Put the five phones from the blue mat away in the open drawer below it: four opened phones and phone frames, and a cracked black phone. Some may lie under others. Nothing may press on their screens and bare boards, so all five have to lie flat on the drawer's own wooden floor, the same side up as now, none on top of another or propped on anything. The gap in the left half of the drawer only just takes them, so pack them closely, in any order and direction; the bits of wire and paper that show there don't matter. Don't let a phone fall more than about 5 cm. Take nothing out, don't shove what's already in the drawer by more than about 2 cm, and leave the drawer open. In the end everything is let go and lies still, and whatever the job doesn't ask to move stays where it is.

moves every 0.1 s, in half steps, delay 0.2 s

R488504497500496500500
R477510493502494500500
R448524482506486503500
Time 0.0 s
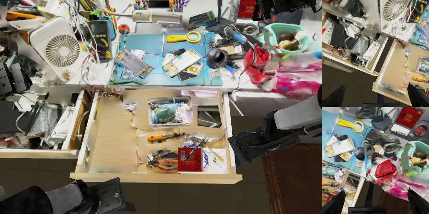C562 R562607377489590542594496533092 L402605325482588544595505531092

R421528471509478505500
R396534456511472505500
R381540452513470508500
R374550455511472507500
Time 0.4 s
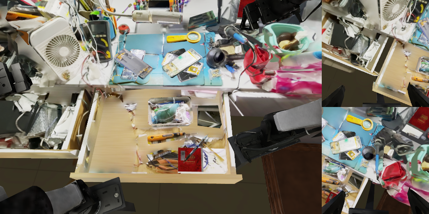C562 R552612374483589542590497544092 L402605325482588544595505531092

R376556459507476507500
R377560469505482505500
R376560479505486505500
R376566491504492504500
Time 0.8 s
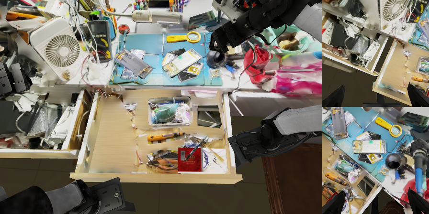C562 R529622366470586542578497563092 L402605325482588544595505531092

R377572498500496502500
R379574504500500500500
R376572510
R376572514
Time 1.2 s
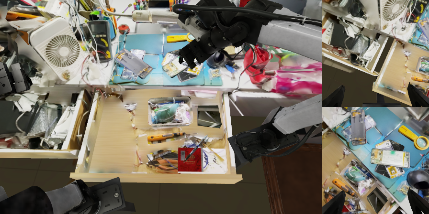C562 R506633364463583541571497571092 L402605325482588544595505531092

R373564521502506500500
R363546534505506505495
R358536540507506509495
R359540548507506509500
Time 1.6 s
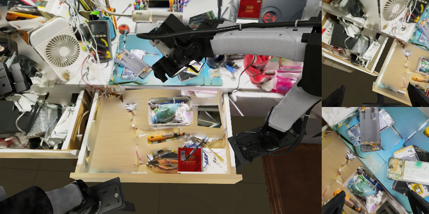C562 R486650364466586538569496572091 L402605325482588544595505531092

R363546550505504507500
R377542566505502507500
R390536578505498509500
R427520588507496509500
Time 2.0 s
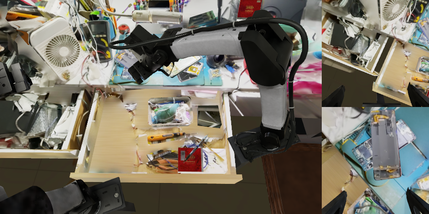C562 R465662371466586538570496572088 L402605325482588544595505531092

R457508596505492509500
R479496592505490507500
R482492580503490506500
R482492550503488506500
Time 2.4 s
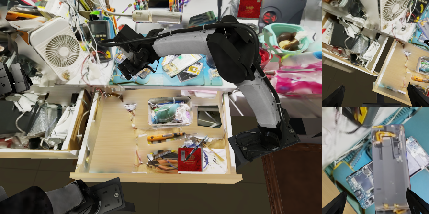C562 R455669383465585539570495572088 L402605325482588544595505531092

R480494530501488506500
R482492516502490504500
R482488514501494506500
R485486510501496506500
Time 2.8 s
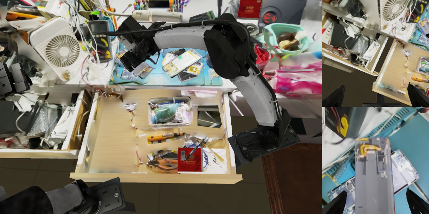C562 R455670391464585539568495574088 L402605325482588544595505531092

R487488511501496506500
R487488511502496504500
R487488511
R486488512504498504500
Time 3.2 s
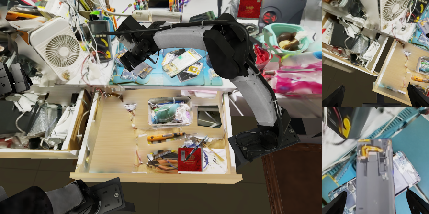C562 R454670391463585538567496575088 L402605325482588544595505531092

R488488513503498506500
R488490513
R489490511
R491492511
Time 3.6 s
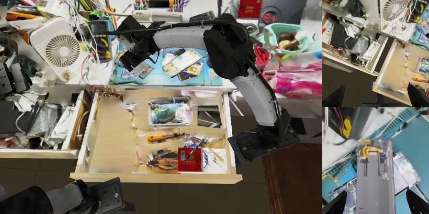C562 R454670391463585538566495575088 L402605325482588544595505531092

R491492511
R491490511
R491492511
R491492511
R491492511
R491492509
R491492511
R493492509
R493492507
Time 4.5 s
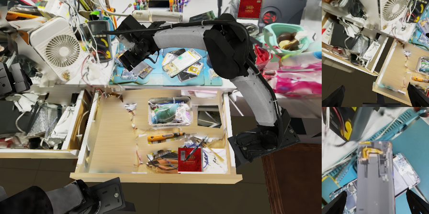C562 R454670392462584539566496575088 L402605325482588544595505531092

R491492507
R491492507
R491494507
R491492507
R491492507
R494498503500498502500
R496502500
R496504498500496502500
R498510496
R501518494498496500500
R503520492
R501520494
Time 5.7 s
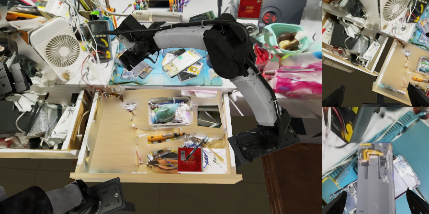C562 R453670392461584539566496575088 L402605325482588544595505531092

R503524494
R503526494
R503528494
R501530494
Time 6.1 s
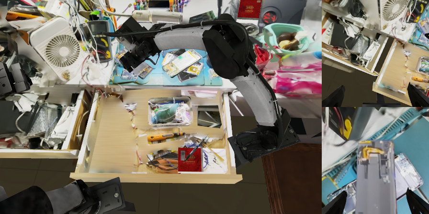C562 R454671392461583539566496575088 L402605325482588544595505531092

R503532494496498496500
R503536494496498496500
R503536494
R503532494
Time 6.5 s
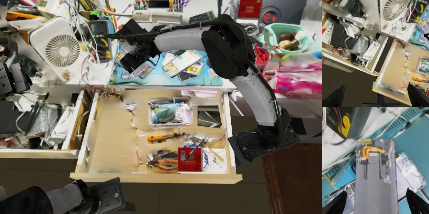C562 R454673392461583539566496575088 L402605325482588544595505531092

R503534494
R503536494
R505538493496498496500
R507538493495498495500
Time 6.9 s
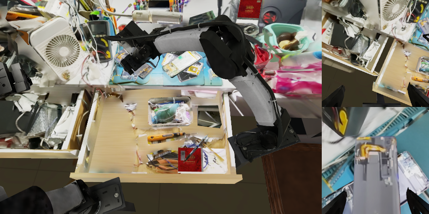C562 R453675392460583539566496575088 L402605325482588544595505531092

R500500500500500500500
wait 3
R500502500500500500494
R500502500500500500494
R500502500500500500488
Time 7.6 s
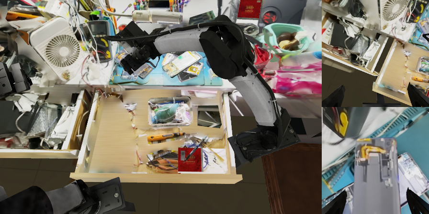C562 R453675392460583539566496575086 L402605325482588544595505531092

R500502500500500500488
R500502500500500500488
R500502500500500500488
R500502500500500500488
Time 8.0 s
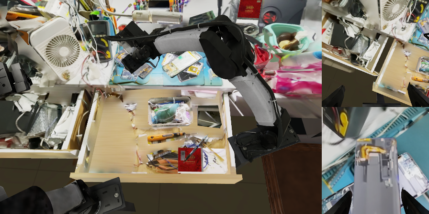C562 R453675392460583539566496575070 L402605325482588544595505531092

R500502500500500500488
R500502500500500500494
R500502498500500500494
R500492496500500500494
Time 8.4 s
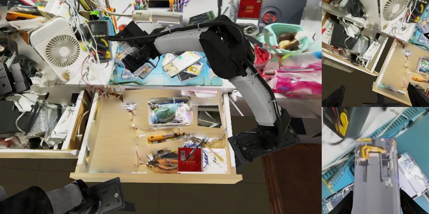C562 R453675392460583539566496575066 L402605325482588544595505531092

R501482494500500500504
R500454486
R501426478
R490400446500488502500
R473378418503478506500
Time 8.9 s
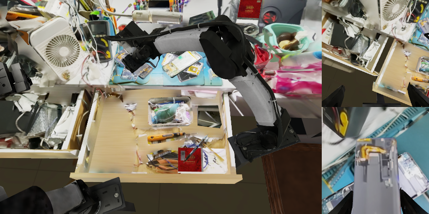C562 R454675391461584538565496575066 L402605325482588544595505531092

R452384382507460513500
R440398358508446517500
R446438347504436515500
R450474345503432510500
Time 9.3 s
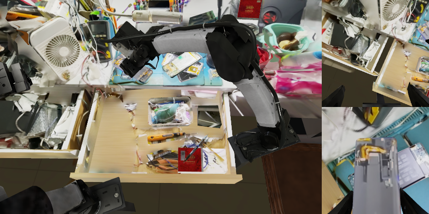C562 R453668378460586532556495582066 L402605325482588544595505531092

R456514358501432508500
R457534368501430508500
R463556403501442508500
R474586432501452506500
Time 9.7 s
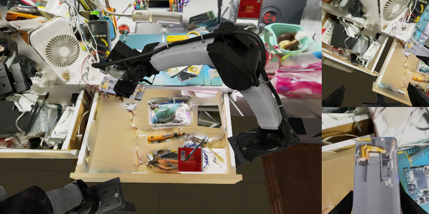C562 R446670354449585517527497596066 L402605325482588544595505531092

R491612461498468498500
R505620478497480494500
R501594490498488498500
R498570498498492502500
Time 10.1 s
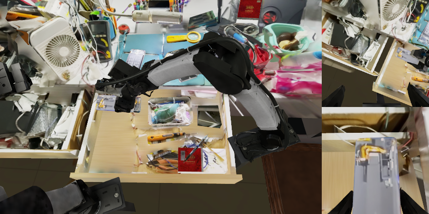C562 R443685345444583506506496600066 L402605325482588544595505531092

R496550498498494502500
R498544500498494502500
R500530500
R500520502
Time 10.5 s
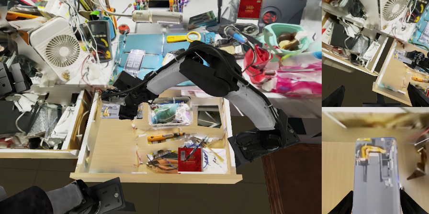C562 R443698344445583504502496600066 L402605325482588544595505531092

R500506500
hold
R496496500
R496496500
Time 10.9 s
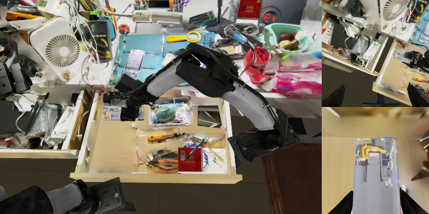C562 R444702344445583504502496600066 L402605325482588544595505531092

R496496500
R496496500
R496496500
R496496500
R496496500
R498496500
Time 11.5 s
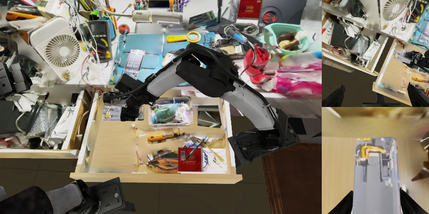C562 R444702344445583503501497600066 L402605325482588544595505531092

R498498500
R498498502
hold
hold
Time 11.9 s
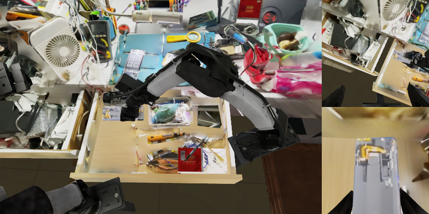C562 R443701344444583502500497600066 L402605325482588544595505531092

R500504502
R500510502
R500512502
R502514500500502500500
R502514500
R502512500
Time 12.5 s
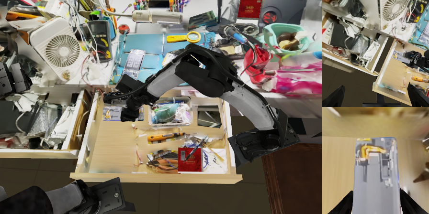C562 R443703344444583502500497600066 L402605325482588544595505531092

R506518499
R506522499
R506518499
R506518499
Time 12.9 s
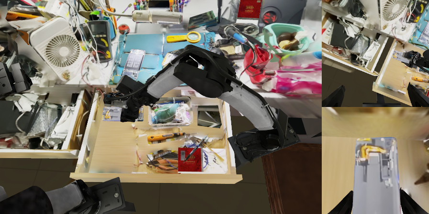C562 R443704344443582503501497600066 L402605325482588544595505531092

R504518498
R506516499
R506520499
R504518498
